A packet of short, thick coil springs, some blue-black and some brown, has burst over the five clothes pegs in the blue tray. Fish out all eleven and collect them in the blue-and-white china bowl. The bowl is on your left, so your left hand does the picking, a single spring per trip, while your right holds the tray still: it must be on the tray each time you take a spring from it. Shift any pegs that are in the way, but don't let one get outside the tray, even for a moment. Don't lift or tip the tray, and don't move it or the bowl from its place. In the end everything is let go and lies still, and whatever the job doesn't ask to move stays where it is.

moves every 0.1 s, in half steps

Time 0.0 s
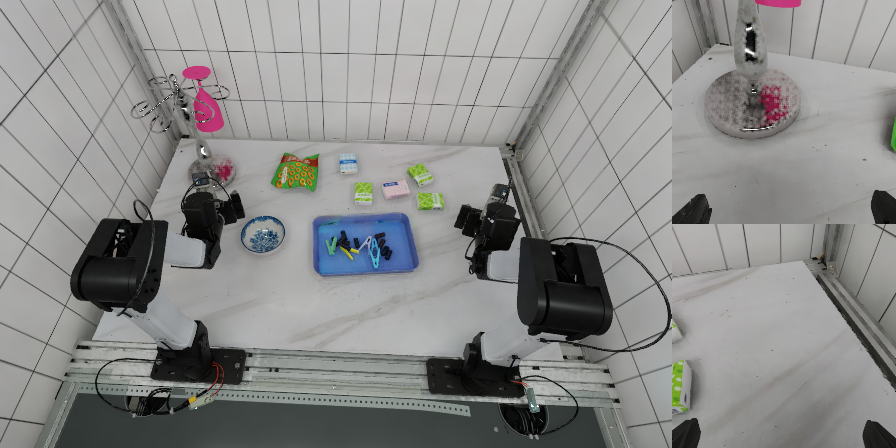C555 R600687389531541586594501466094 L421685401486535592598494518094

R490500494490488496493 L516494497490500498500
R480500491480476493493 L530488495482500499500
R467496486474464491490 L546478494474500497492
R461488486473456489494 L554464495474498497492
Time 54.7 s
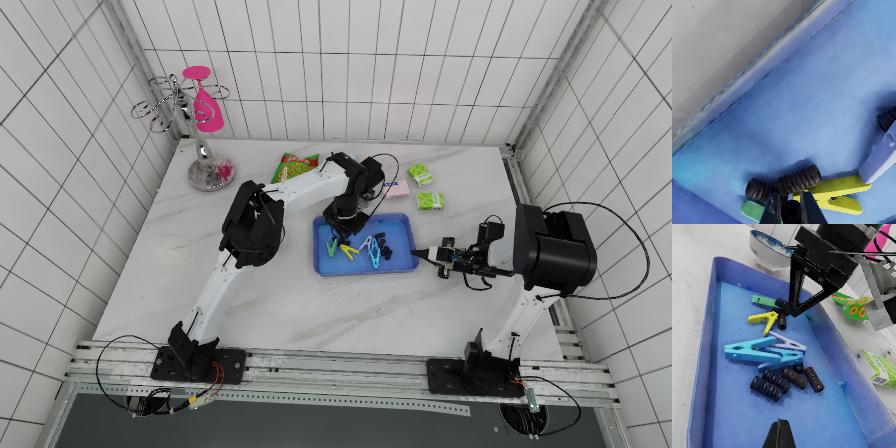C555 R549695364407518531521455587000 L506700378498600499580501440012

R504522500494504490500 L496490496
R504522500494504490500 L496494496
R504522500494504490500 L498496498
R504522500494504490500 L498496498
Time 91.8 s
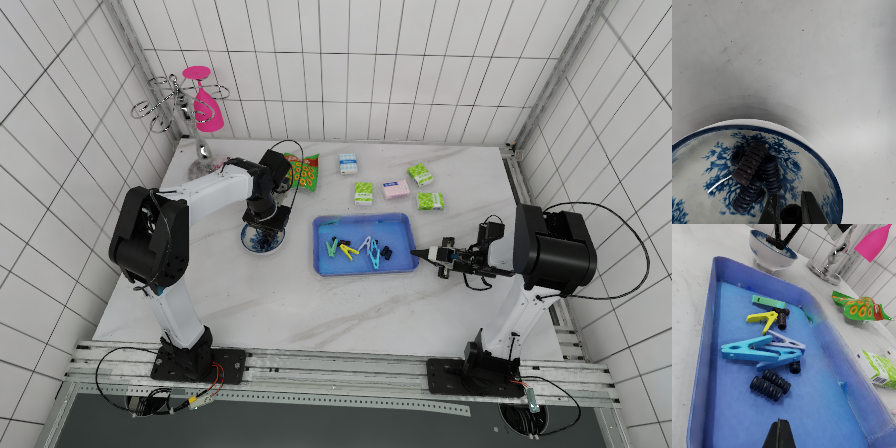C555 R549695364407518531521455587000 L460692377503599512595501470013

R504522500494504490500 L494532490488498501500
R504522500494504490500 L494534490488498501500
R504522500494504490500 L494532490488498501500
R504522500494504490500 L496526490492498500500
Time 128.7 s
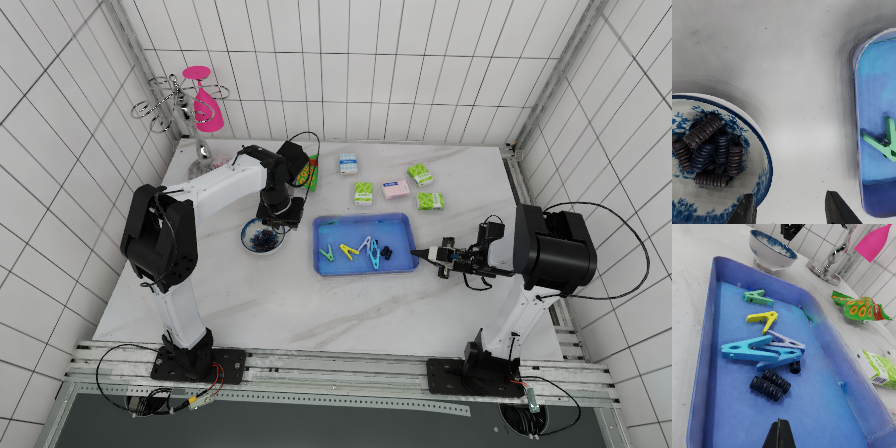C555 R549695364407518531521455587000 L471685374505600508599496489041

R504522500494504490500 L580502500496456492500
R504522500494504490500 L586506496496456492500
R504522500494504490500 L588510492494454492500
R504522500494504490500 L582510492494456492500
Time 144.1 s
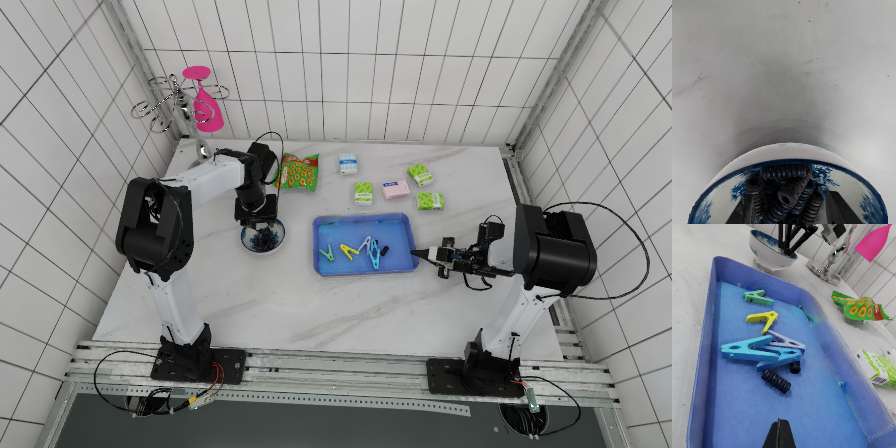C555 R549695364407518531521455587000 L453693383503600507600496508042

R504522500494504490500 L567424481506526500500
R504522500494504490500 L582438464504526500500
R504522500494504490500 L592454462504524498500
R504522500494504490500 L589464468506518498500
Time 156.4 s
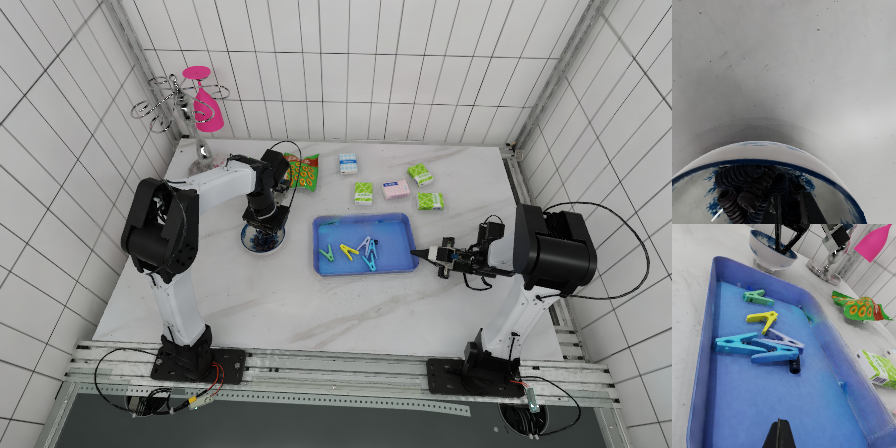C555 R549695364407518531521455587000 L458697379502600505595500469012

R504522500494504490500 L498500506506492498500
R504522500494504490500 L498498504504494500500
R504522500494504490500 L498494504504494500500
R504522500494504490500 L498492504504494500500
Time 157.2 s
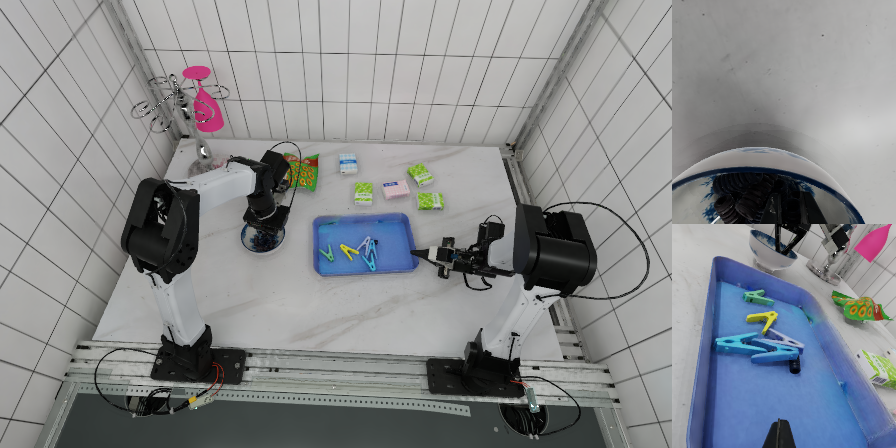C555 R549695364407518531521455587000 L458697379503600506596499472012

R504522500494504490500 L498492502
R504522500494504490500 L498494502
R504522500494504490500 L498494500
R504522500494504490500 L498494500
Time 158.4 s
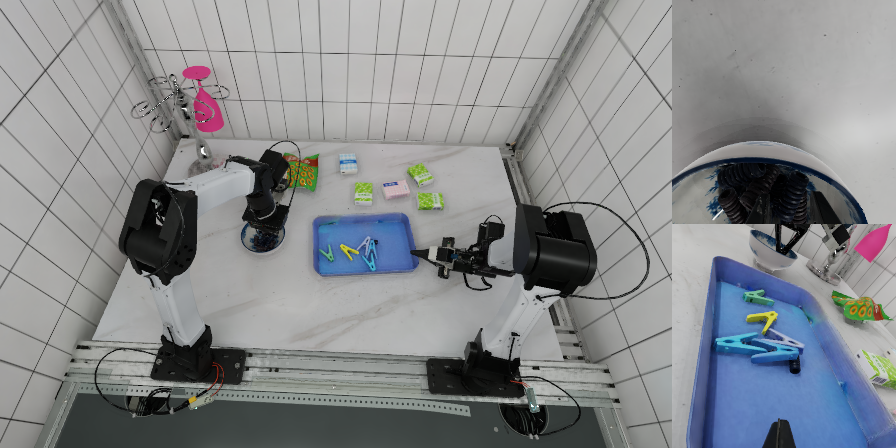C555 R549695364407518531521455587000 L458695379502600507596500473024

R504522500494504490500 L536422498502496498500
R504522500494504490500 L562426493502496498500
R504522500494504490500 L567450481498496500500
R504522500494504490500 L577478474494496500500
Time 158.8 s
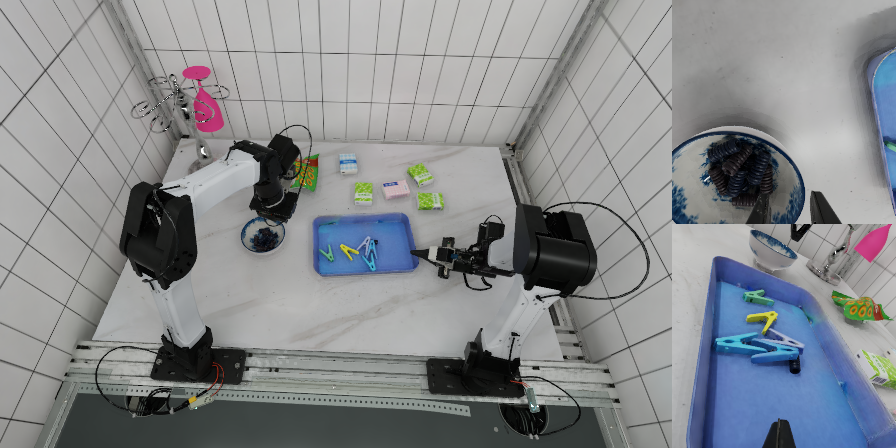C555 R549695364407518531521455587000 L467684379505599512596499473024

R504522500494504490500 L575500478494492502500
R504522500494504490500 L577514484494490502500
R504522500494504490500 L586528492492490504500
R504522500494504490500 L588534498492490504500
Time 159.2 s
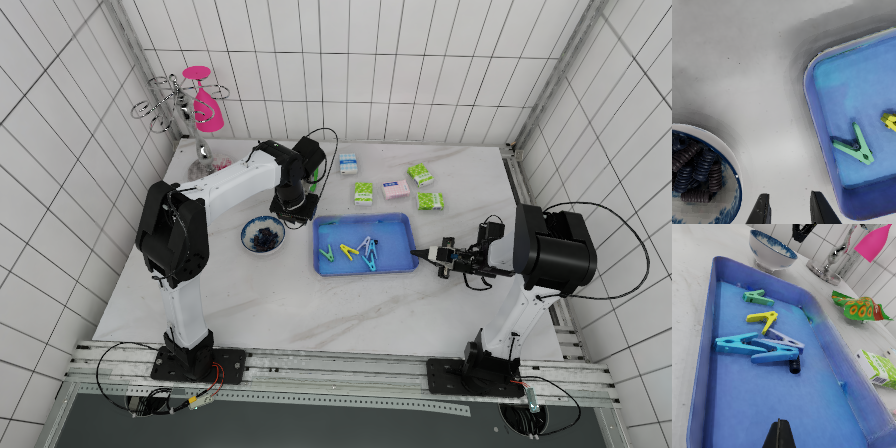C555 R549695364407518531521455587000 L480683377505599511597498475024

R504522500494504490500 L584534502494490502500
R504522500494504490500 L584534502496490502500
R504522500494504490500 L584534500496490504500
R504522500494504490500 L586534504496492504500
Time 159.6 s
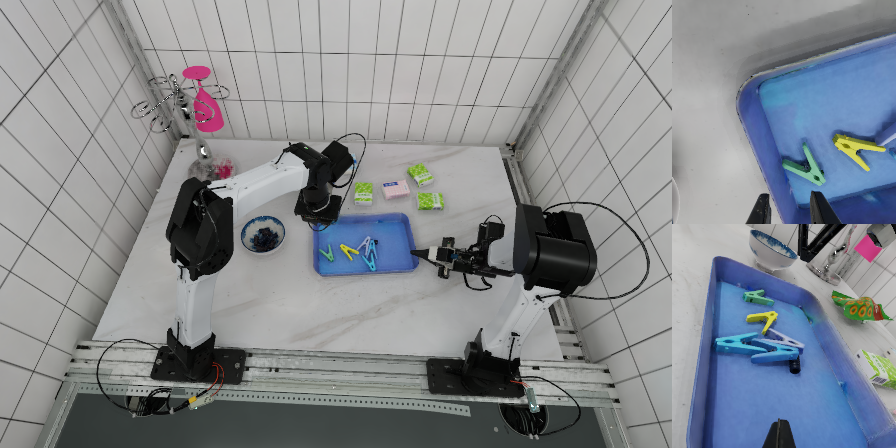C555 R549695364407518531521455587000 L494686378506599512598497478024

R504522500494504490500 L586536502496492504505
R504522500494504490500 L584540500494492504505
R504522500494504490500 L580540498494492506500
R504522500494504490500 L574540496494492506500
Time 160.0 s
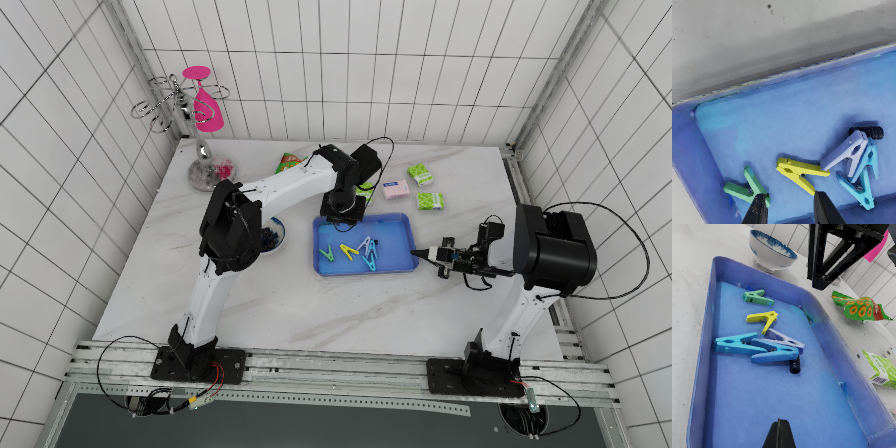C555 R549695364407518531521455587000 L509688379507599512598495481028

R504522500494504490500 L562538495494494508500
R504522500494504490500 L548538494494494508500
R504522500494504490500 L536536494494494508500
R504522500494504490500 L524536491494496510500
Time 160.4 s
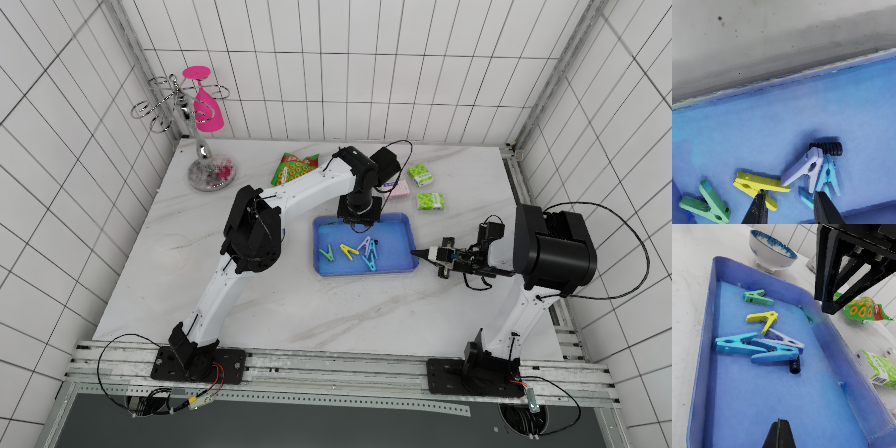C555 R549695364407518531521455587000 L517690379507599513598495483028

R504522500494504490500 L520534491494496510500
R504522500494504490500 L518534491494498508500
R504522500494504490500 L518536491494498508500
R504522500494504490500 L516536491494498508500
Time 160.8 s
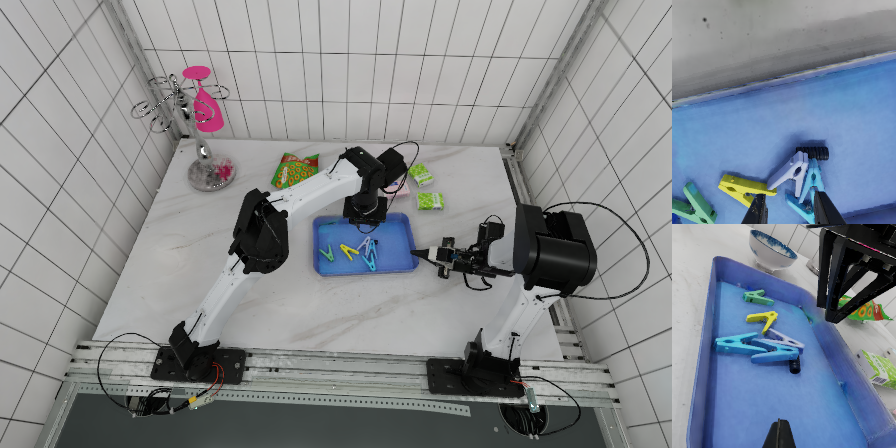C555 R549695364407518531521455587000 L521690380507599513599495485028

R504522500494504490500 L518536493494498508500
R504522500494504490500 L518538491494500508500
R504522500494504490500 L512536489494500510500
R504522500494504490500 L503536488494500510500
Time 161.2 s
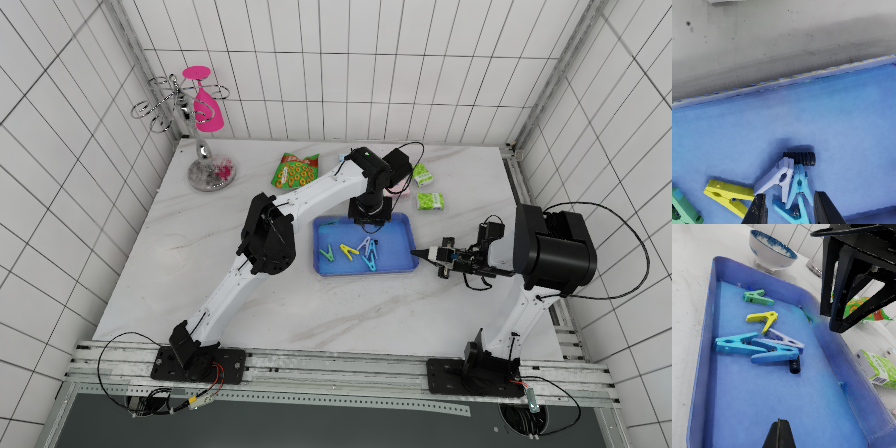C555 R549695364407518531521455587000 L523691380507599513599495486028

R504522500494504490500 L500534490494500510500
R504522500494504490500 L498534490494500508500
R504522500494504490500 L500532492494502508500
R504522500494504490500 L500534492496502508500
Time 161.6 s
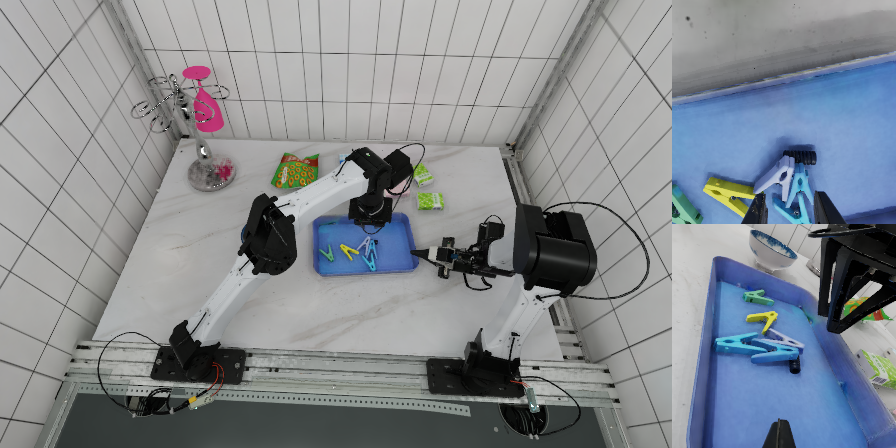C555 R549695364407518531521455587000 L523692379506599512599496486028

R504522500494504490500 L500530494496502508500
R504522500494504490500 L500520494496502506500
R504522500494504490500 L500510496
R504522500494504490500
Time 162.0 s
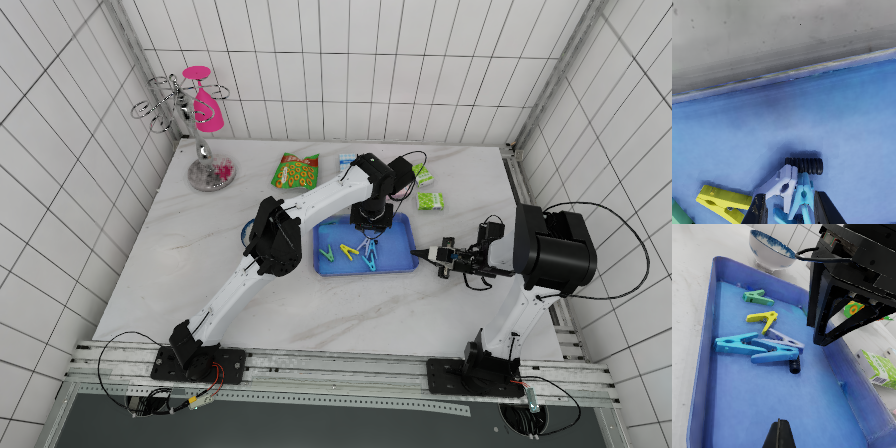C555 R549695364407518531521455587000 L523696378502599510599499486028

R504522500494504490500 L500494500
R504522500494504490500 L500494502
R504522500494504490500 L500494502
R504522500494504490500 L500494502
R504522500494504490500 L500494502
R504522500494504490500 L500494502
R504522500494504490500 L500494502
R504522500494504490500 L500494502
R504522500494504490500 L500494502
R504522500494504490500 L502496498502514498500
R504522500494504490500 L504498494500530500500
R504522500494504490500 L504508496500528500500
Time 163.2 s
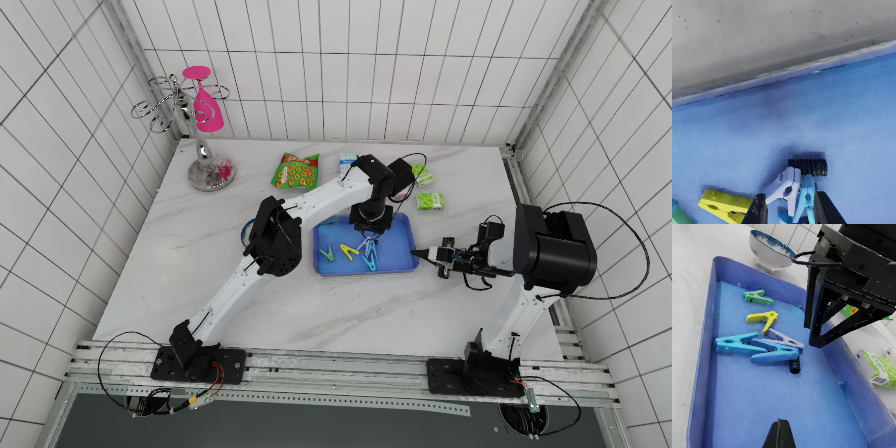C555 R549695364407518531521455587000 L523697378502600509598500480028

R504522500494504490500 L506508500500520498500
R504522500494504490500 L506514500500512496500
R504522500494504490500 L504514498500506496500
R504522500494504490500 L504514498
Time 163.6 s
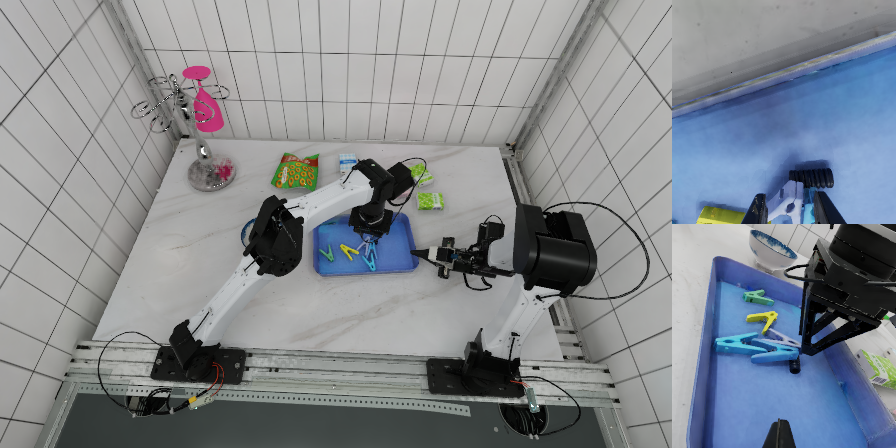C555 R549695364407518531521455587000 L523701378501600509597501474028

R504522500494504490500 L508504502502502494500
R504522500494504490500 L508504502502502494500
R504522500494504490500 L506508500
R504522500494504490500 L506506500
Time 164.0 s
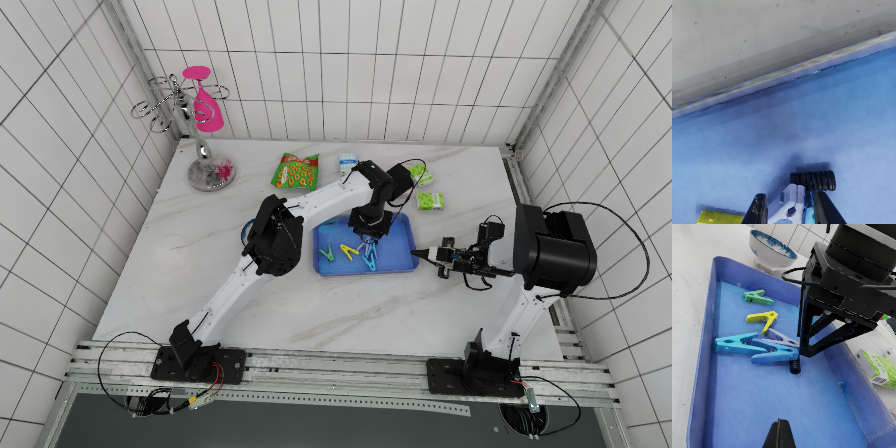C555 R549695364407518531521455587000 L523701378501600509597501474028

R504522500494504490500 L506506500
R504522500494504490500 L506506500
R504522500494504490500 L504506500
R504522500494504490500 L506506500
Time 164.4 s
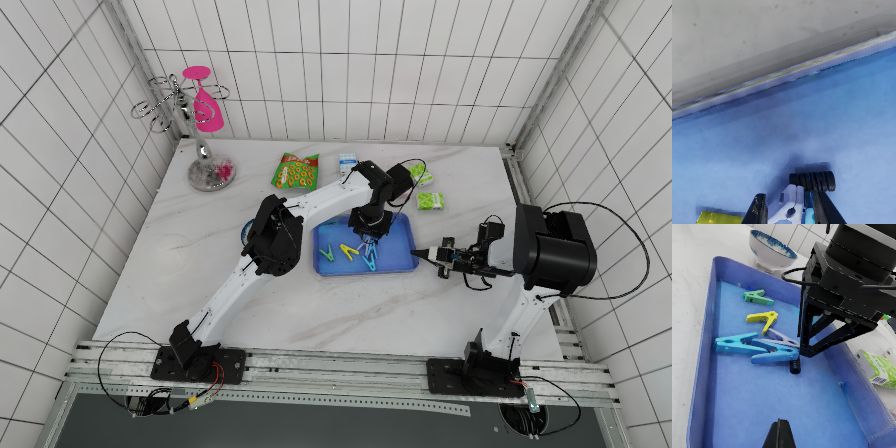C555 R549695364407518531521455587000 L523702378502600510596500474028

R504522500494504490500 L506506500
R504522500494504490500 L504498498
R504522500494504490500
R504522500494504490500 L498498496
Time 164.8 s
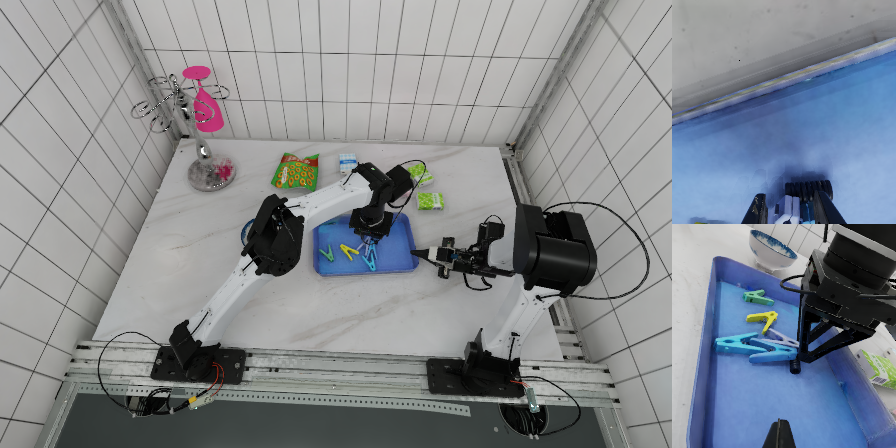C555 R549695364407518531521455587000 L524703378503599510596500473028

R504522500494504490500 L498496496
R504522500494504490500 L500494498
R504522500494504490500 L500494498
R504522500494504490500 L500494500
R504522500494504490500 L500494502
R504522500494504490500 L500494502500500500495
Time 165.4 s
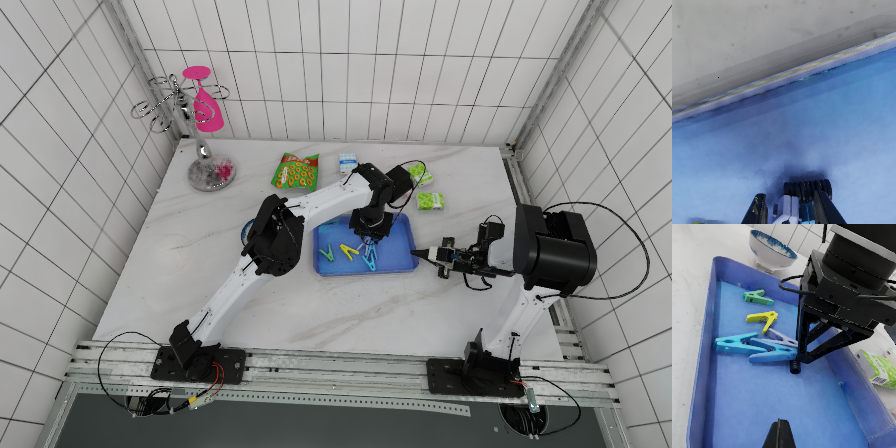C555 R549695364407518531521455587000 L524703378503600509596499473027

R504522500494504490500 L500494500500500500495
R504522500494504490500 L502494500500500500495
R504522500494504490500 L502494502502500498495
R504522500494504490500 L502494502502500498495
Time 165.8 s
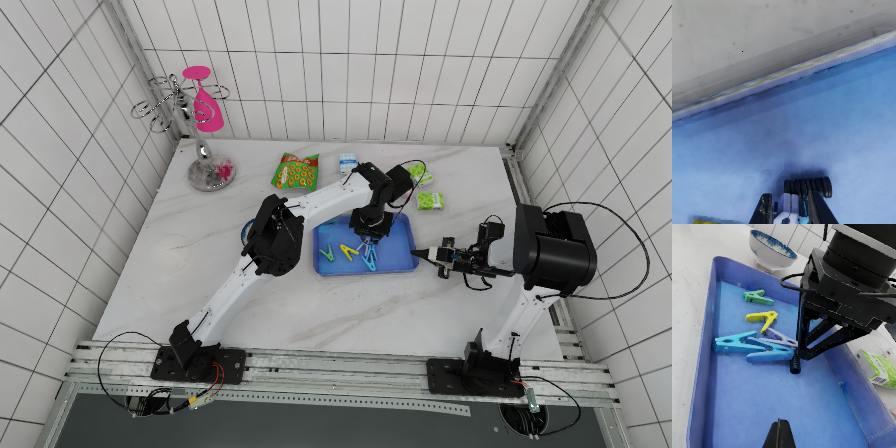C555 R549695364407518531521455587000 L524702378503600509596499473020

R504522500494504490500 L502498502500500498495
R504522500494504490500 L500498502500500500495
R504522500494504490500 L502498502500500500495
R504522500494504490500 L502498500502500500495
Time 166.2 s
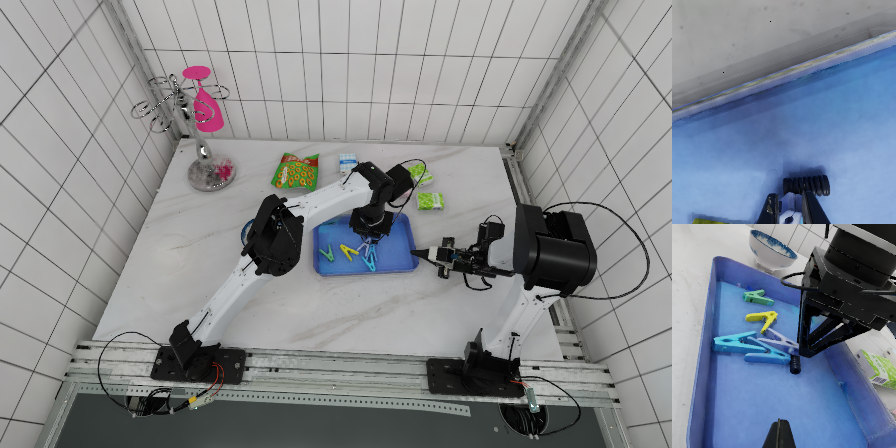C555 R549695364407518531521455587000 L524702378504600509596499473014

R504522500494504490500 L500500500500500500495
R504522500494504490500 L498504500500500500495
R504522500494504490500 L498504500500500500495
R504522500494504490500 L498504498500500500495
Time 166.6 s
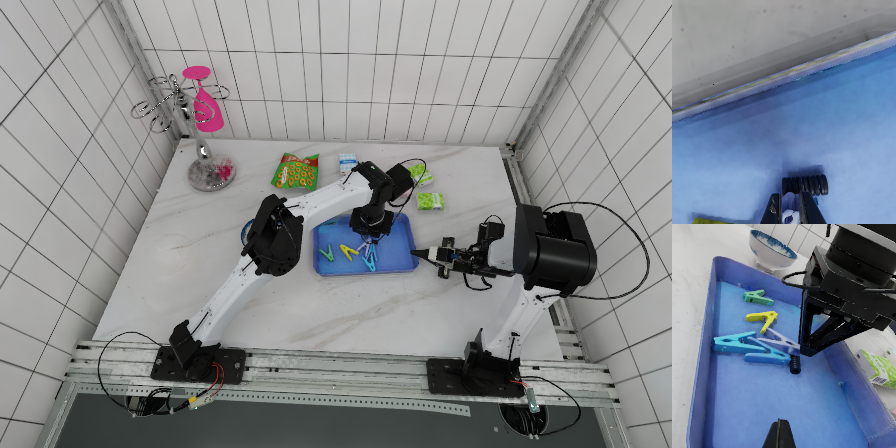C555 R549695364407518531521455587000 L524702378504599509596499473011

R504522500494504490500 L498504498500500502495
R504522500494504490500 L494494502500500502508
R504522500494504490500 L492482506
R504522500494504490500 L481480519
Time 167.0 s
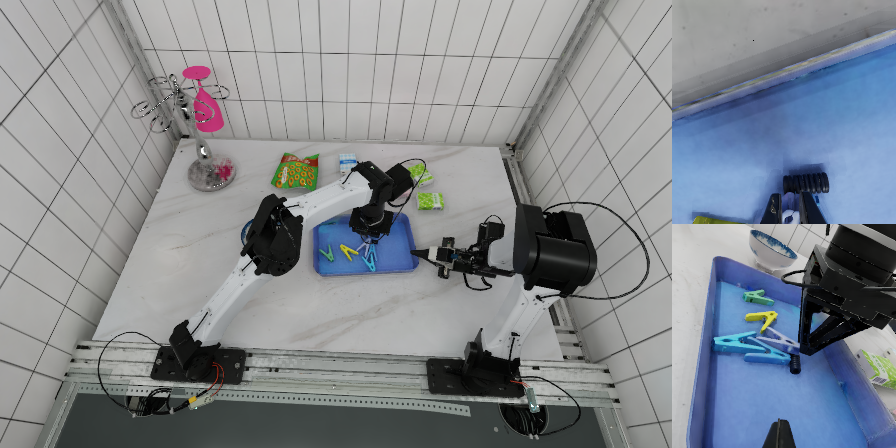C555 R549695364407518531521455587000 L524701378504599509596499473011

R504522500494504490500 L473482531
R504522500494504490500 L464492540
R504522500494504490500 L460496544
R504522500494504490500 L470502535
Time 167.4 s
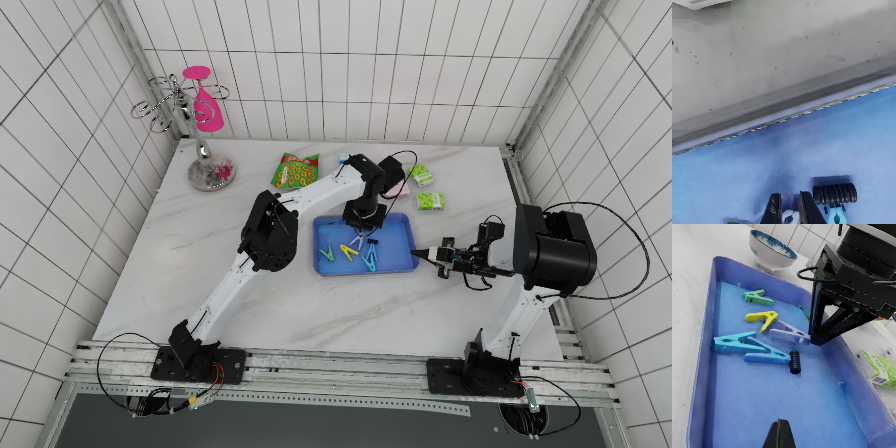C555 R549695364407518531521455587000 L519700383503600509596499473011

R504522500494504490500 L479506525
R504522500494504490500 L491506512
R504522500494504490500 L496502506
R504522500494504490500 L498496506500500498517
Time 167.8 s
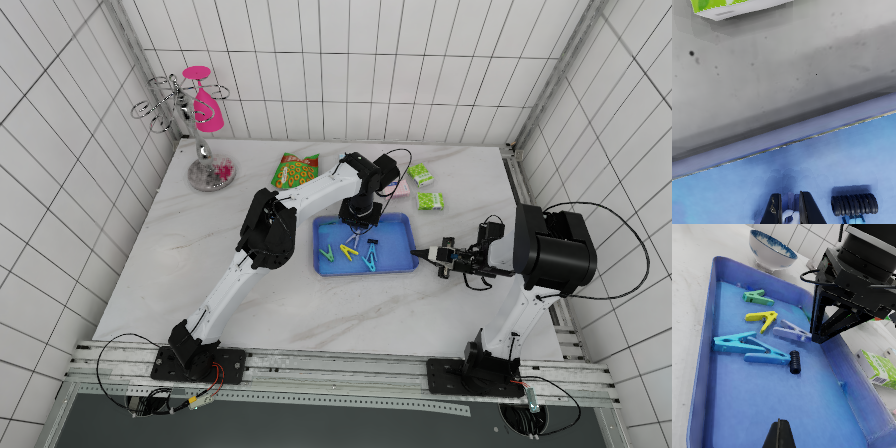C555 R549695364407518531521455587000 L517701385503600509596500473014

R504522500494504490500 L498496504500500498517
R504522500494504490500 L496466500500500498511
R504522500494504490500 L496436498
R504522500494504490500 L509430484502496498500
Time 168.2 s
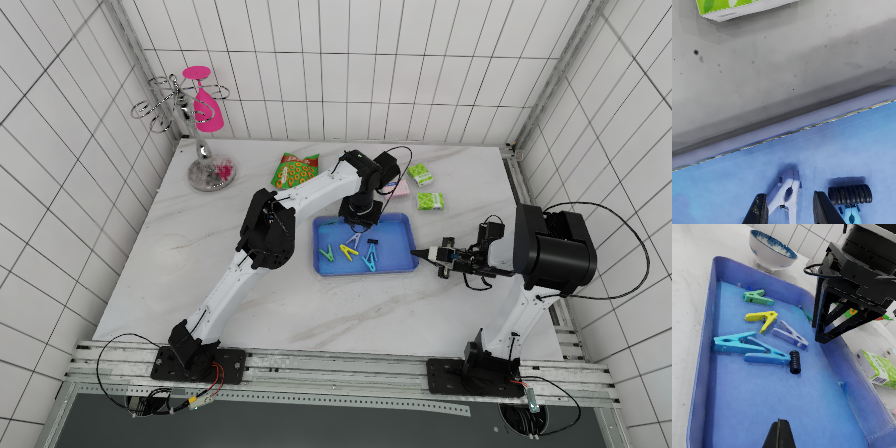C555 R549695364407518531521455587000 L517697385504599510596499472027

R504522500494504490500 L521436469502494498500
R504522500494504490500 L512470465498494502500
R504522500494504490500 L516502463496494504511
R504522500494504490500 L521514471498494502511
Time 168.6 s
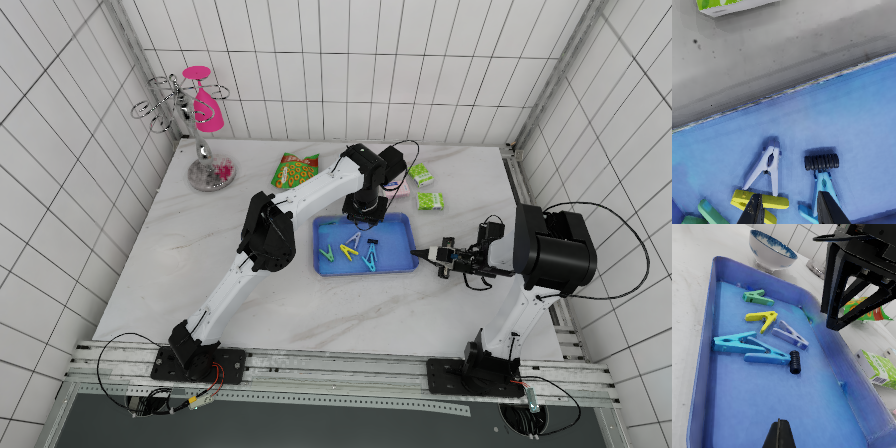C555 R549695364407518531521455587000 L520692381505599510596498473034

R504522500494504490500 L523520479500492502506
R504522500494504490500 L521526481500492502500
R504522500494504490500 L515526485500492502500
R504522500494504490500 L514528489500494504507
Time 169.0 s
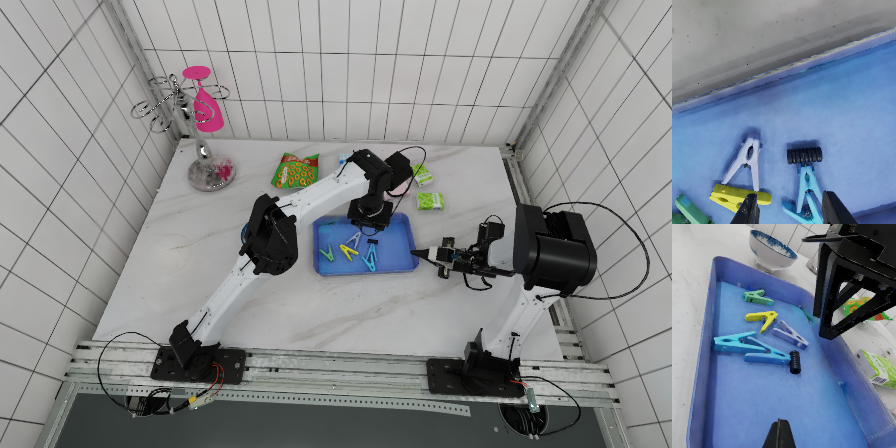C555 R549695364407518531521455587000 L523693378505599510597498474039

R504522500494504490500 L512528493500494504507
R504522500494504490500 L514526493500492502500
R504522500494504490500 L516530493500492502500
R504522500494504490500 L516534493500494504500
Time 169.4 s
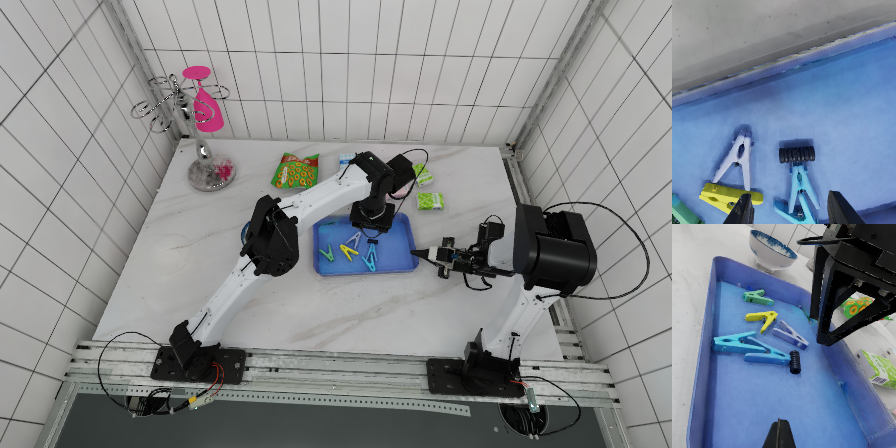C555 R549695364407518531521455587000 L524693377506599510597497476044

R504522500494504490500 L512534493500494504500
R504522500494504490500 L508534496500496506500
R504522500494504490500 L504534500500496506500
R504522500494504490500 L500536500498496508500
